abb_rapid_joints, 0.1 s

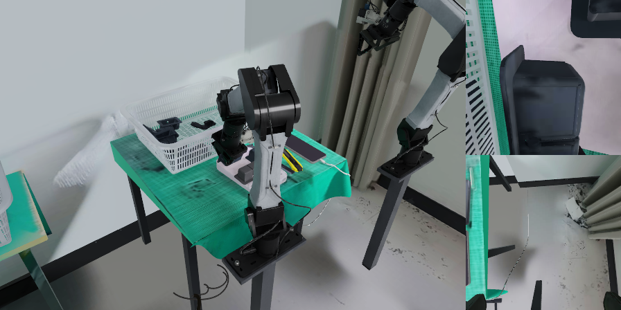R joints -14 75 97 -84 -6 -10, 267 -357 312, 47 -1 -88, -3 -100 0, 92. L joints -20 91 53 -33 -5 67, 319 212 58, 34 -3 -94, -94 -8 -33, 35. Camera -399 695 692, 66 -47 -58, -58 -81 0
T_ROB_R: MoveAbsJ [-13.8,75.4,97.4,-84.4,-5.9,-10.5], vmax, fine, tool0;
T_ROB_R: g_MoveTo 92.2;
T_ROB_L: MoveAbsJ [-19.6,90.8,53.1,-33.2,-4.7,67.1], vmax, fine, tool0;
T_ROB_L: g_MoveTo 34.5;

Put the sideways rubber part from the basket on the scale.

T_ROB_L: MoveAbsJ [-19.7,88.4,54.8,-35.7,-4.6,66.9], vmax, fine, tool0;
T_ROB_L: g_MoveTo 49.6;
